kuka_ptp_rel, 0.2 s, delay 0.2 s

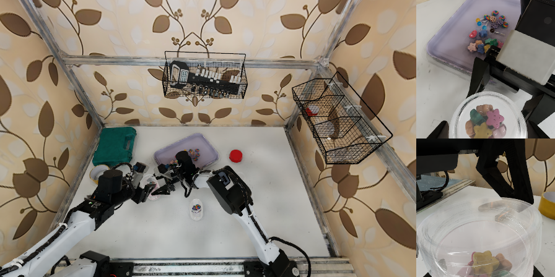R joints 40 144 92 34 -73 -17, 308 175 76, -43 90 -8, 90 43 -1, 65. L joints -15 62 31 -8 14 11, 300 182 132, 66 -44 -60, -55 -83 0, 67. Camera -61 -50 850, 64 -3 -77, -1 -100 2

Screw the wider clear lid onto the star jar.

R: GRIP(48.5)
L: PTP_REL {A1 -0.42, A2 1.23, A3 2.36, A4 -3.60, A5 -0.64, A6 -0.03}
L: GRIP(48.5)
